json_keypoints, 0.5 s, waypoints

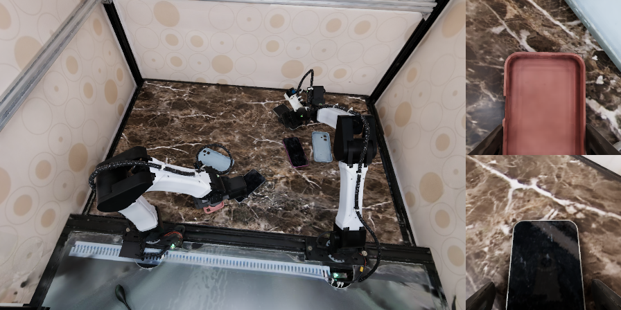R 574 -162 18, 53 44 -73, 63 -77 -1, 94. L 161 144 24, 42 22 -88, 50 -86 3, 73. Camera -194 33 858, 53 4 -84, 9 -100 2
{"right": {"points": [510.8, -214.8, 105.1, 538.2, -117.9, 18.4, 610.2, -206.2, 17.3]}, "left": {"points": [110.3, 118.2, 129.4, 184.5, 103.8, 25.2, 137.5, 184.5, 22.4]}}

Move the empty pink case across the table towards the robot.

{"right": {"points": [509.9, -214.5, 104.7, 538.1, -117.5, 18.2, 609.7, -207.0, 17.1]}, "left": {"points": [109.2, 123.5, 125.7, 179.0, 121.2, 21.0, 140.2, 186.6, 21.3]}}
